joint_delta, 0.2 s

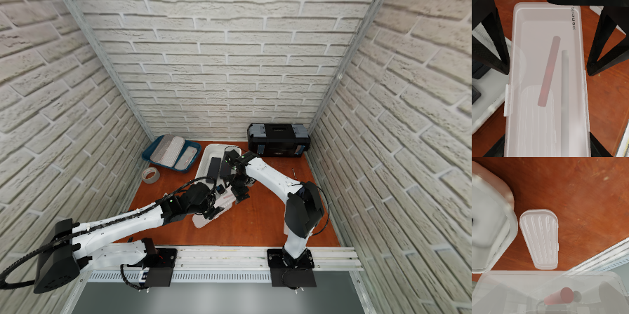R joints 38 104 89 -72 -19 96, 245 -44 146, -18 30 -94, -84 -54 -1, 93. L joints -53 73 45 -20 2 3, 204 21 141, 36 -56 -75, -84 -55 0, 68. Camera -47 -57 800, 63 0 -78, 0 -100 1

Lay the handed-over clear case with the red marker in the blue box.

R469501516471498461501 L505464468476505510476
